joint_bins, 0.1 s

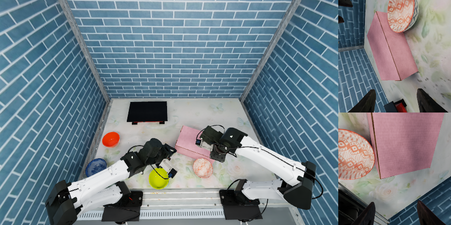R joints 49 72 67 -80 21 -21, 186 -187 188, 32 -18 -93, 87 -34 36, 59. L joints -50 55 35 -18 8 92, 178 51 170, 39 -69 -61, -37 50 -79, 60. Camera -135 77 889, 64 -2 -77, -1 -100 1

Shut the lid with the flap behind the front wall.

129 128 128 128 129 129 163 126 128 127 130 128 128 164
